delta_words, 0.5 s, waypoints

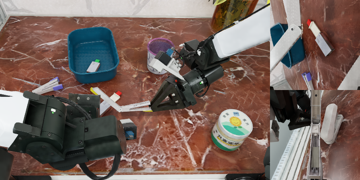R 60 472 349, -85 29 -44, -22 57 79, 17. L -96 467 310, 8 61 79, -2 79 -61, 93. Camera 571, 2 76 65, 100 -2 0

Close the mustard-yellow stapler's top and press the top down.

R down 1 near 1 tipaway 0 close 17 L right 67 up 20 away 25 cw 3
